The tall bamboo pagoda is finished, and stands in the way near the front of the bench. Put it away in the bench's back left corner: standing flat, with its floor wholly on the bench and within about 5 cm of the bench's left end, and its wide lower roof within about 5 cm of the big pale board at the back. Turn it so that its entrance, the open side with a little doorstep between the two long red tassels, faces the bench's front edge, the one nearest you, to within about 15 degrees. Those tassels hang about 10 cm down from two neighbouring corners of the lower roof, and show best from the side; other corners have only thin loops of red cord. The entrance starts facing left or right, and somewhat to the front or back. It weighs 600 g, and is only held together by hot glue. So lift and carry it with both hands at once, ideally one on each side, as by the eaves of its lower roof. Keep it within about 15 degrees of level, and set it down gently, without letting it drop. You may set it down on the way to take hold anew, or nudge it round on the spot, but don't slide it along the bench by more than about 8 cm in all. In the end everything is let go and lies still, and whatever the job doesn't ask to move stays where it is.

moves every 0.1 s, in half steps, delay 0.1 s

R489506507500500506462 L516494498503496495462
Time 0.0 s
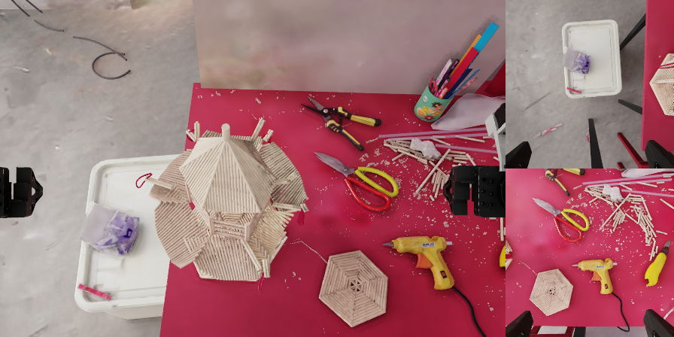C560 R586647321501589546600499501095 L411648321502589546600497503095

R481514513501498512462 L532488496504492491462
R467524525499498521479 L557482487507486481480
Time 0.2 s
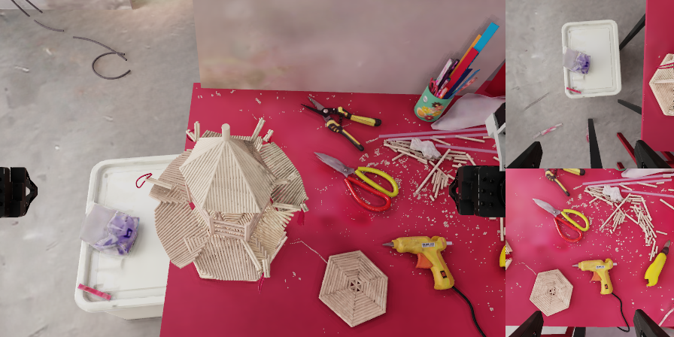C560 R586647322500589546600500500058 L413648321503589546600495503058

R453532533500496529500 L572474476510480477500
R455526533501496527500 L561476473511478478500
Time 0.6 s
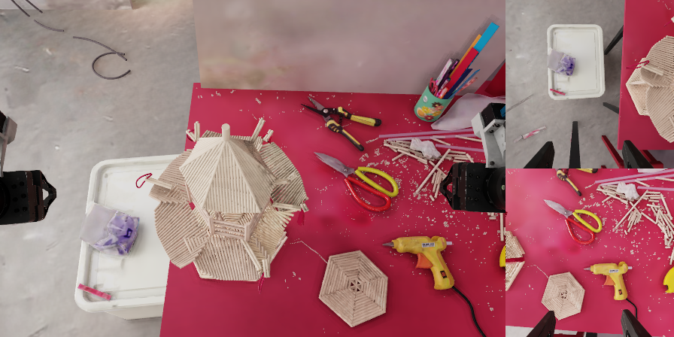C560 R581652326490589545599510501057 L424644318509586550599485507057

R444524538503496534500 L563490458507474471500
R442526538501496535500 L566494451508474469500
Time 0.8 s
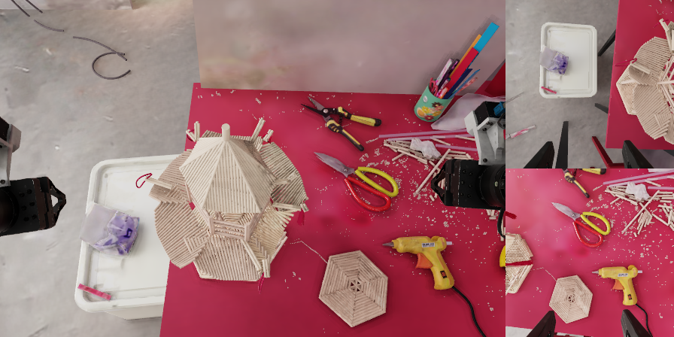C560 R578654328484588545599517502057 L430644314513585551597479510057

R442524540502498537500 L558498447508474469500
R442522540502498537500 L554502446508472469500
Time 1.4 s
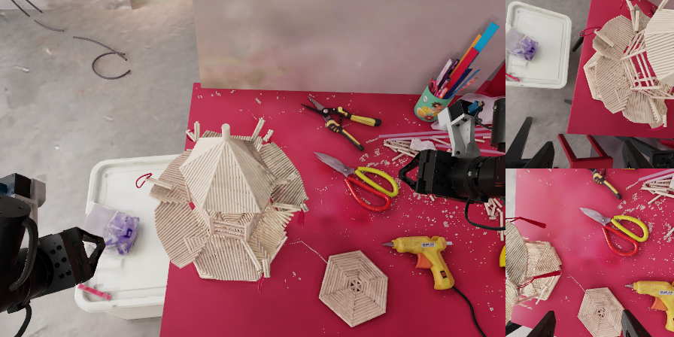C560 R568661335466583544593537502057 L444648298526579555590460515057

R437522544501496541500 L536530465513474457500
R443516536502496537500 L524528483510474462500
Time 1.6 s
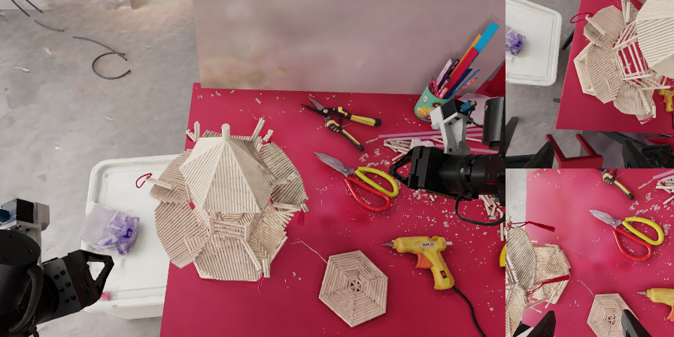C560 R564664339458579544589546502057 L449652292533575557585450515057

R442514538500496539500 L531526492511474458500
R439514541501496541500 L537526500514474453500
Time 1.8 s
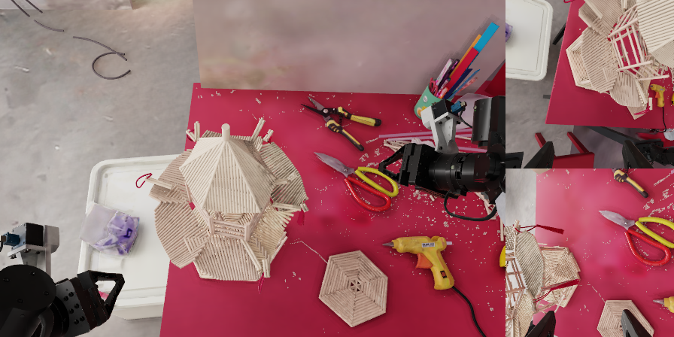C560 R561666341452576543585553501057 L451656289538571559581443516057

R449510532501496535500 L532520504512480461500
R445514533500496537500 L539516506513480457500
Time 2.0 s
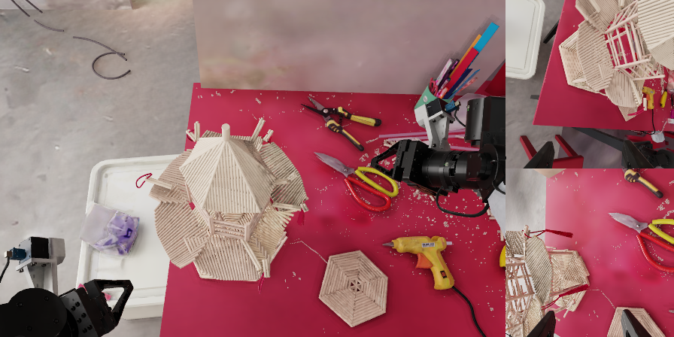C560 R557669344446572543580560501057 L455661286544567559576437515057

R443512536501494541500 L547512512514476451500
R450508530501494535500 L541510508512484460500
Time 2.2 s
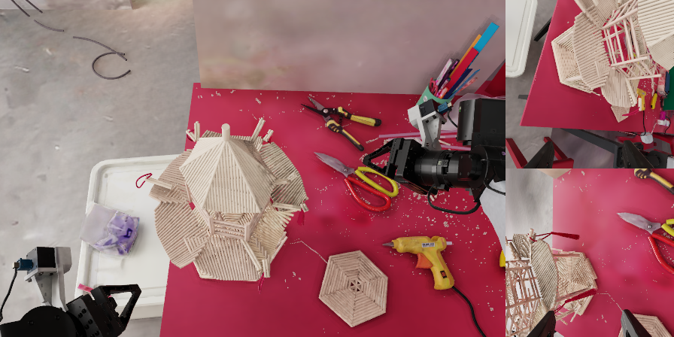C560 R555670346442569543577564501057 L457663287546563562571432516057

R449512532500492537500 L547508506510482454500
R447508533500492539500 L554500508513480447500
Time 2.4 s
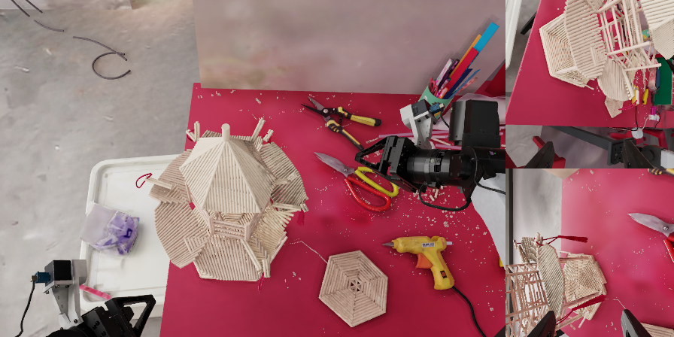C560 R552672349435564542570571501057 L462667286551557564564425516057

R453504527501492535500 L547502504511486456500
R451508526500492537500 L551498503510482452500
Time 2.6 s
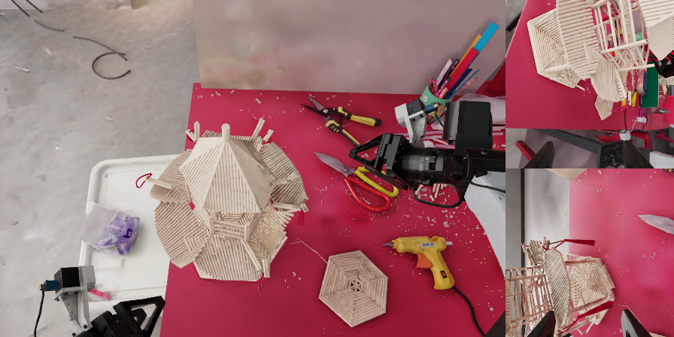C560 R548674351430558541564577501057 L467671283557552563558420513057

R448508529501490541500 L557490503512478443500
R442510532500488546500 L568500490513480441500
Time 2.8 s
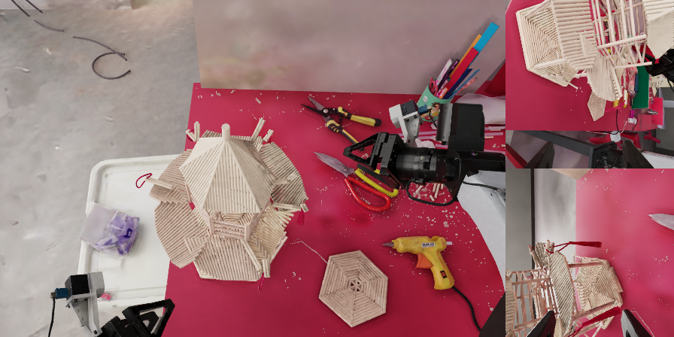C560 R546675353426553541558581501057 L471672283560544566549414513057

R440514533498484548500 L566498491513476439500
R444508530499482550500 L556482501512468437500
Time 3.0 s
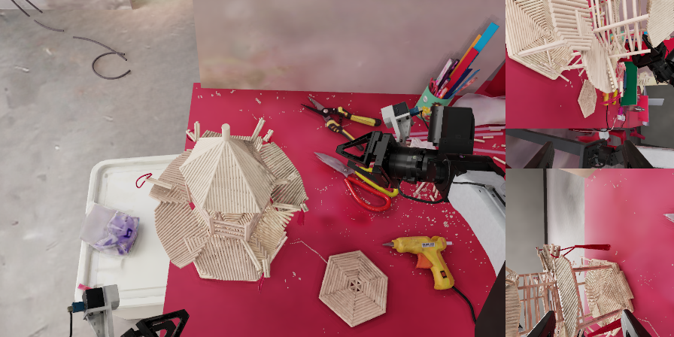C560 R542679356420546538550587500057 L476676280563537568541409510057

R447502527501480549500 L549472505511464435500
R450498522503478549500 L537464515510460437500
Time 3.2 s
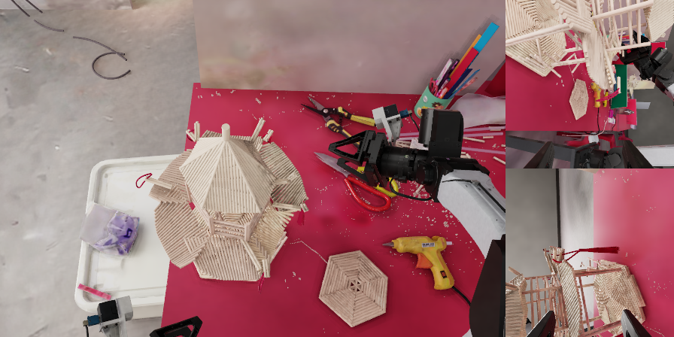C560 R539681358414537536540592499057 L481678280563528573532406509057

R451498517502474547500 L528462519511458441500
R453498511502472545500 L518462528511456447500
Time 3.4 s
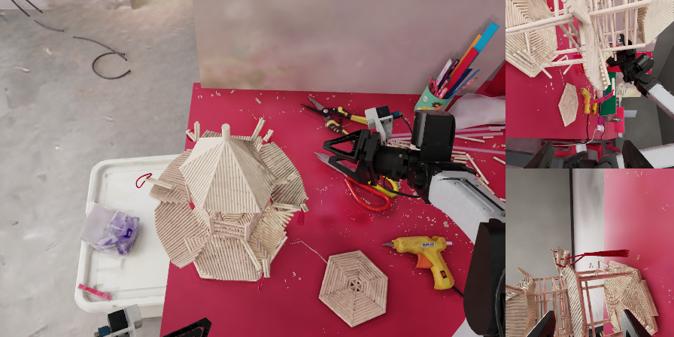C560 R536683361410528532529596500057 L484679280559519579522403507057

R454496506501468543500 L513466534512454453500
R458494499500468537500 L507474540510454462500
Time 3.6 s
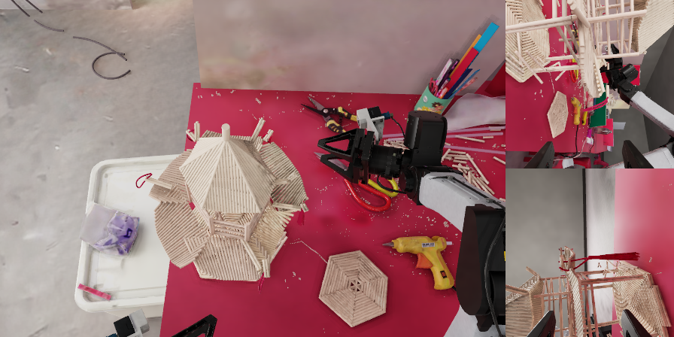C560 R533685362406518527519598499057 L486680282552513584515401505057

R464490495501468529500 L501480541510456468500
R471486491502472522500 L496480538507460473500
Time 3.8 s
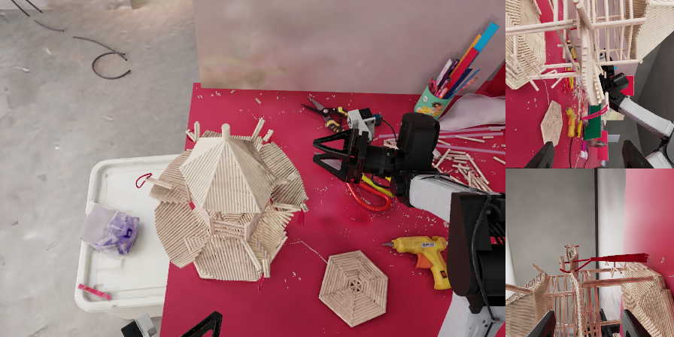C560 R531686363403511521511599498057 L487681285544508589511401504057

R480482493504478515500 L497476526506472478500
R482480496507482511500 L499476521503478481500
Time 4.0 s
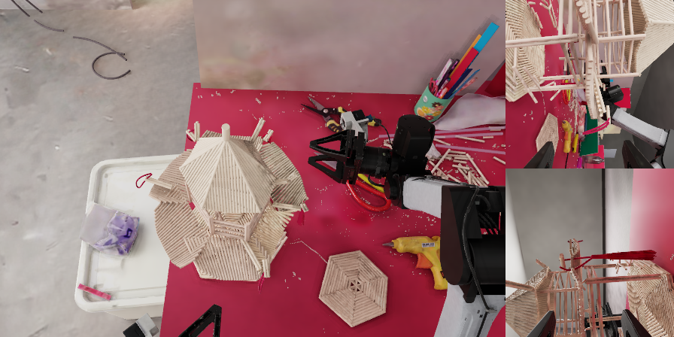C560 R529686362402507517507600497057 L487681287537505593507400502057

R485482498506484507500 L497484519502482485500
R485486500505486505500 L499492519504484491500
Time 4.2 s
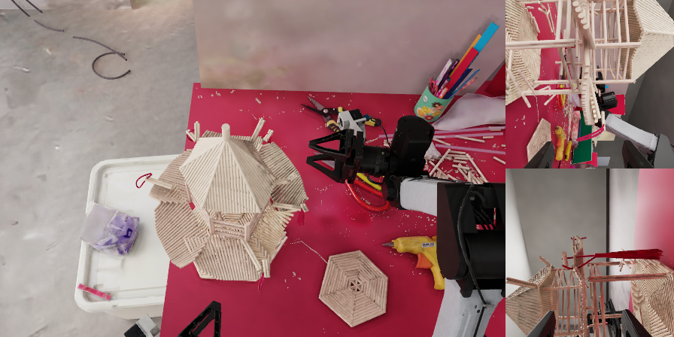C560 R529685362401505514505600499057 L487680288534503594502400502057

R485494498502486506500 L500500516503484497500
R485500498499488504500 L500500516503486497500
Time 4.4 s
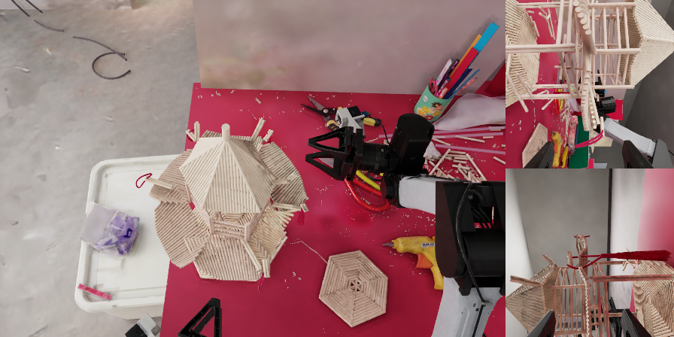C560 R528684363401504512504600499057 L486682289531502595502400501057

R485502498499488504500 L503498518503486495500
R487498499501490504500 L500498515501488498500
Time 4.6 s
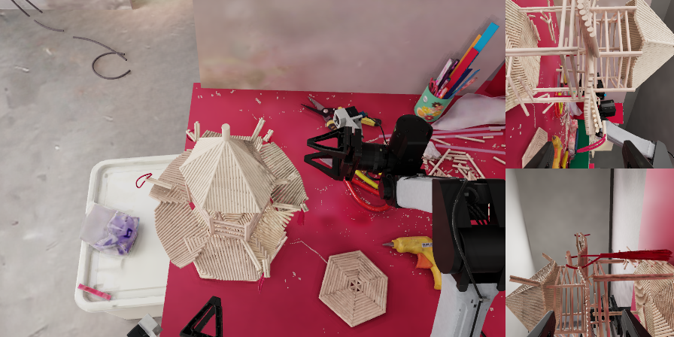C560 R528685362401503511503600497057 L487682290528501596501400501057

R490494501505492503500 L501496510502492499500
R491496498504494501500 L502492506
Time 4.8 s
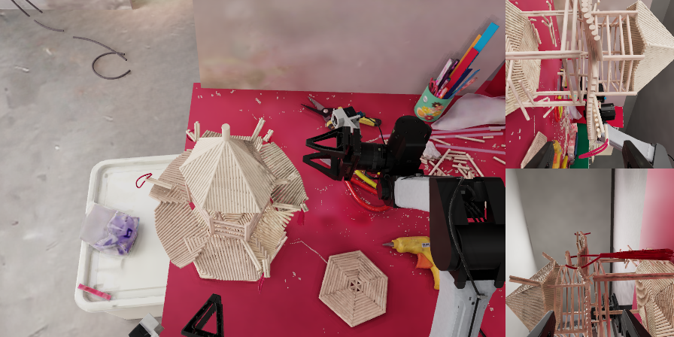C560 R527685362400502509502600497057 L487682291526501596500400501057

R491496498504494501500 L501494504
R494498500 L501498504
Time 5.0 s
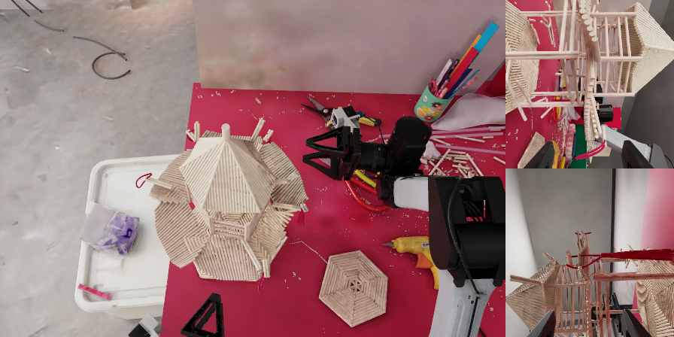C560 R527685362400502509502600498057 L486682291526500597499400501057

R494500500 L501498504
R496502499 L501500504
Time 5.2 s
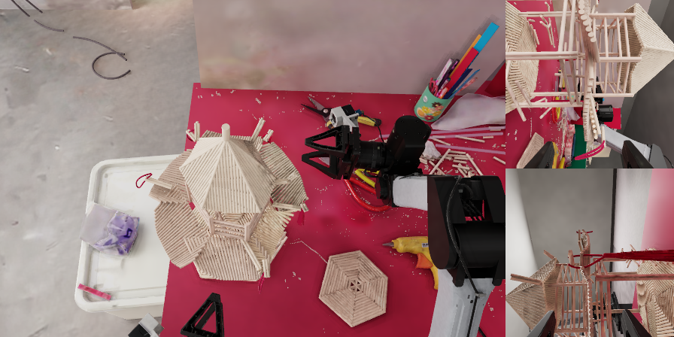C560 R527684362400501507501600500057 L486681291525500597500400500057

hold
hold
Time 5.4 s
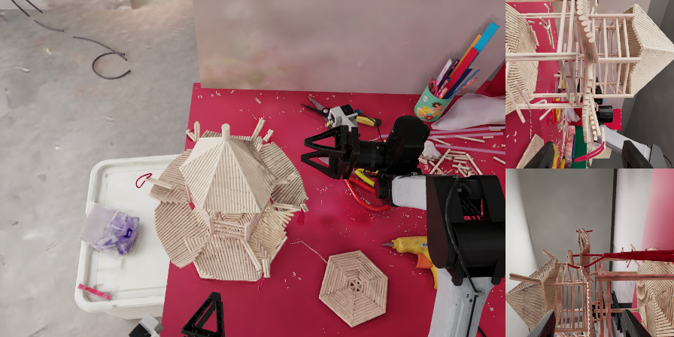C560 R526684362400501507501600500057 L486681291525500597500400500057

hold
hold
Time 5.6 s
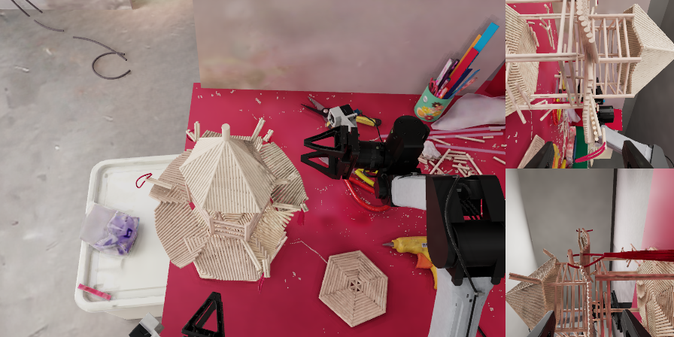C560 R526684362400501507501600500057 L487681291525500597501400500057

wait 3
R484500488 L503500520499494498500
R467500476 L507500540499486498500
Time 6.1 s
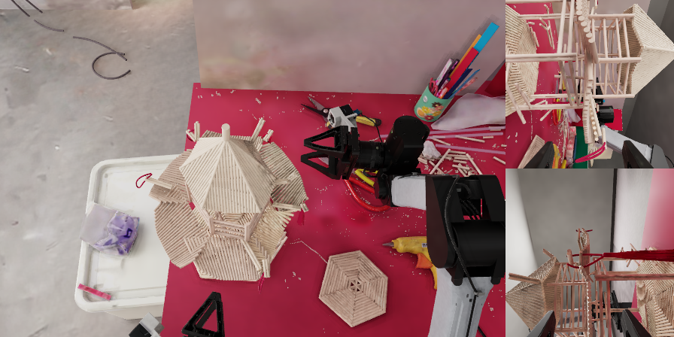C560 R526685362400501506501600499057 L486681291524500597501400500057

R469500475 L507500535500488500500
R468496473 L507502533500492500500
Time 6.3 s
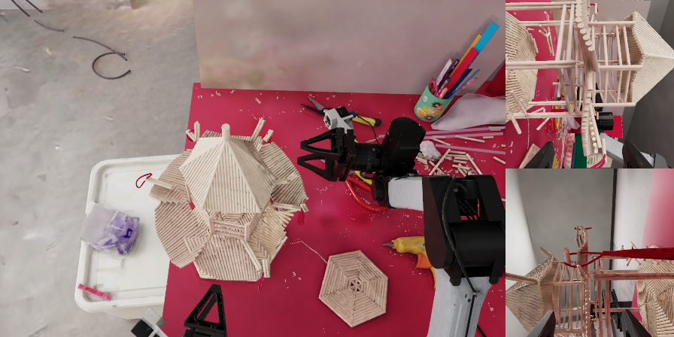C560 R522686359400502504501600498057 L486681296517500599499400500057

R475486478504506499500 L506504529499494502500
R476482480504508499500 L507504533499492502500
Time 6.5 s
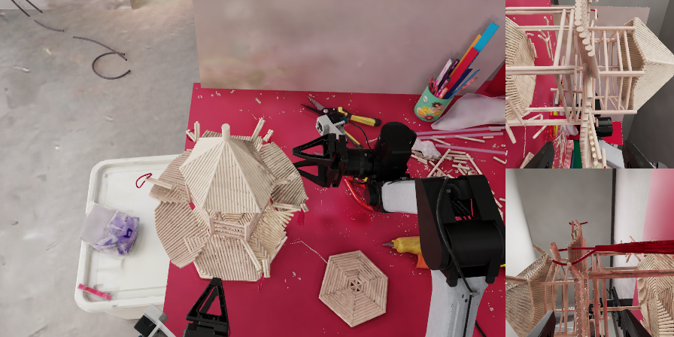C560 R520687358400502504502600497057 L486681298515500599499400500057

R476474480506506500500 L510504528499494502500
R484472486508506500500 L511506518
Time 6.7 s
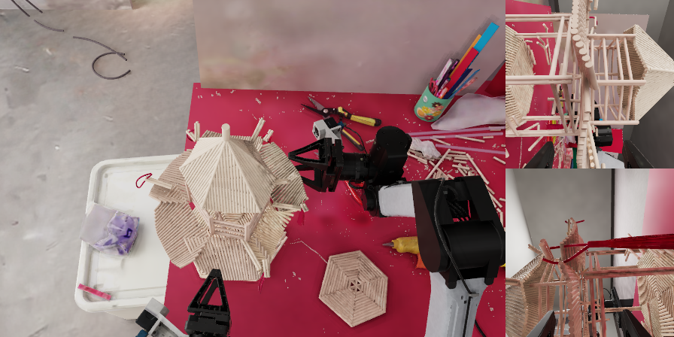C560 R517688356400502504502600495057 L486680301510500599499400500057

R489472489508506500500 L510508514499500502500
R491474490508506500500 L510506514
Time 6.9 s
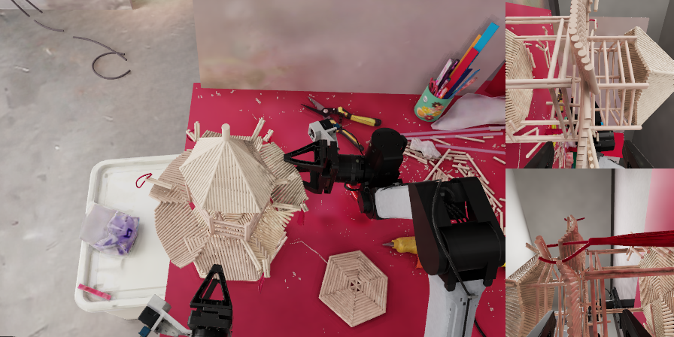C560 R516688355400502504502600495057 L486681303509500600500400500057

R489472489508506500500 L510506514500500500500
R488474487508504500500 L508506514500500500500
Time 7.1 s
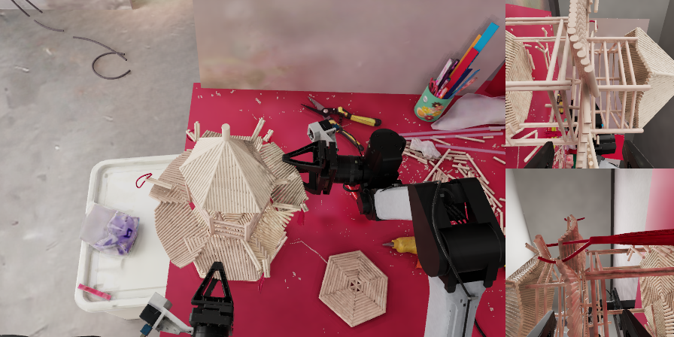C560 R515688354400502504502600495057 L487681304507500600500400500057

R488476485509504502500 L508506514500500500500
R493476489509504502500 L509500512
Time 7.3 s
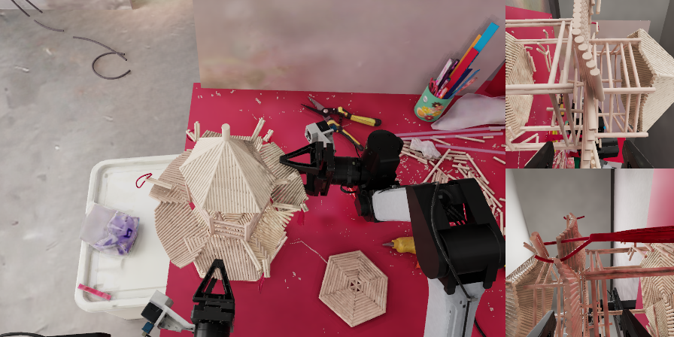C560 R514688354400502504502600495057 L487682305506500600501400500057

R496476493509506502500 L510500506
R501474496506506500500 L509500502
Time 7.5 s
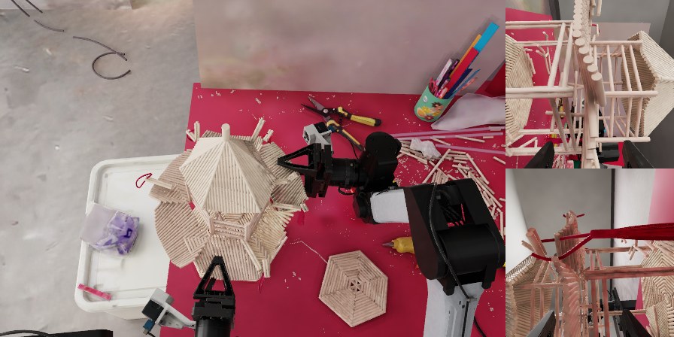C560 R513687353400502504502600497057 L487681306505500600500400500057

R503476497506506500500 L508502500
R503476495506504500500 L508500498
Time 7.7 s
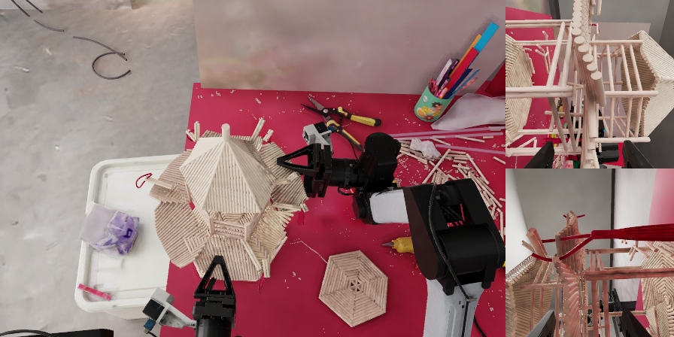C560 R513687353400502505502600497057 L487681306505500600500400500057

R503476495506504500500 L508500498
R501478498506504500500 L506500498
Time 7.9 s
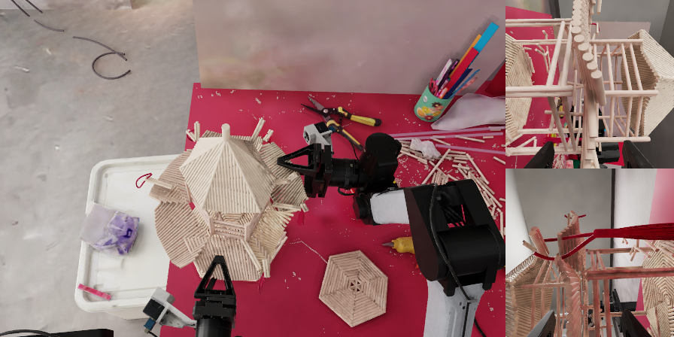C560 R513687353400502505502600497057 L487681306506500600500400500057

R502488499 L504500499
hold
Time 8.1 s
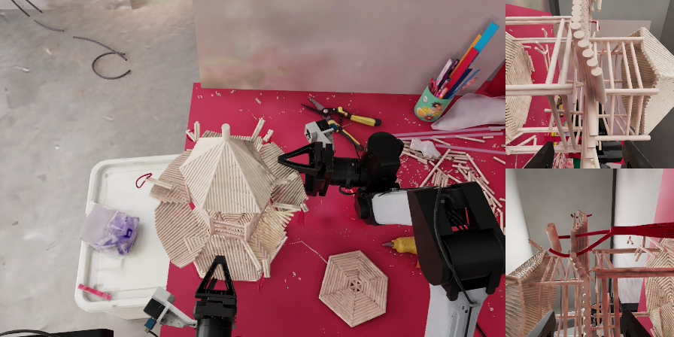C560 R513684353400502507502600500057 L488681306507500600500400500057

R500506500
R500504500
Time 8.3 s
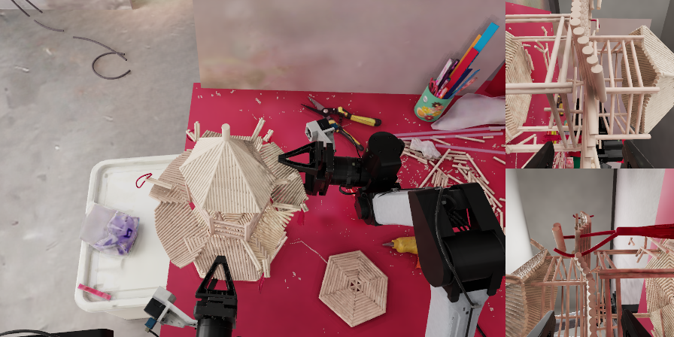C560 R513684353400502507502600500057 L488681306507500600500400500057

hold
hold
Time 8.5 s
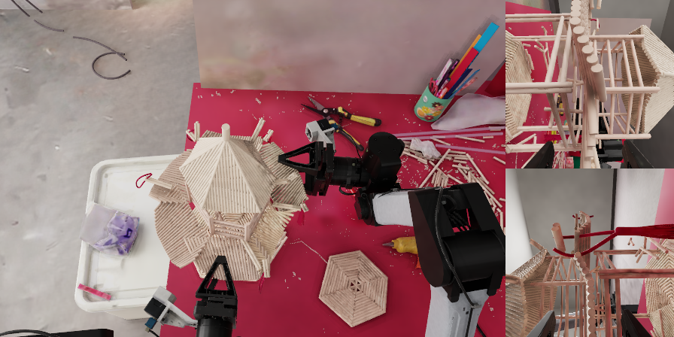C560 R513684353400502507502600500057 L488681306507500600500400500057

hold
R500502500498498501460 L498500501500498500460
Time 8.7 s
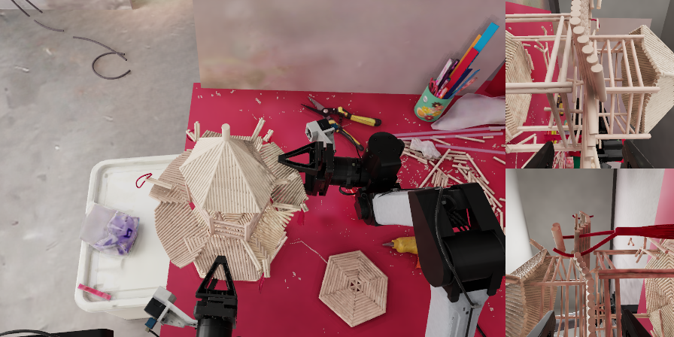C560 R513684353400502507502600500057 L488681306507500600500400500057

R500502500498498501460 L498500501500498500460
R500502500498498501462 L498502501501498502462
